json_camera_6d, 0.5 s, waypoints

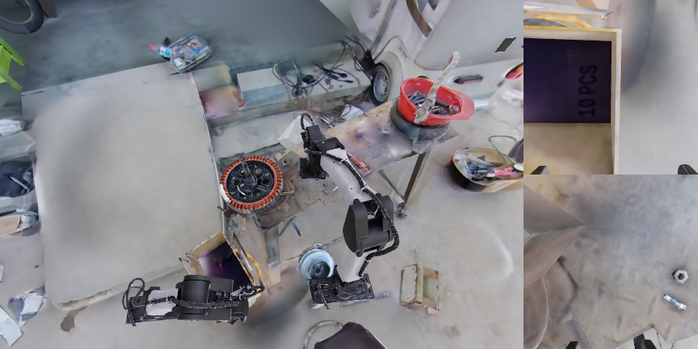R 182 0 952, 3 29 96, 100 3 -4, 36. L -101 511 1019, 26 35 90, 58 68 -43, 74. Camera 1529, -2 -52 -86
{"right": {"position": [0.182, 0.000, 0.952], "rotation": [0.036, -0.958, 0.285, 0.999, 0.026, -0.036], "gripper": 0.036}, "left": {"position": [-0.101, 0.511, 1.019], "rotation": [0.767, -0.641, 0.022, 0.585, 0.685, -0.435], "gripper": 0.074}}

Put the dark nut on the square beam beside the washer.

{"right": {"position": [0.227, 0.031, 0.980], "rotation": [0.529, -0.831, 0.169, 0.829, 0.465, -0.310], "gripper": 0.031}, "left": {"position": [-0.102, 0.511, 1.019], "rotation": [0.767, -0.641, 0.023, 0.585, 0.685, -0.434], "gripper": 0.073}}
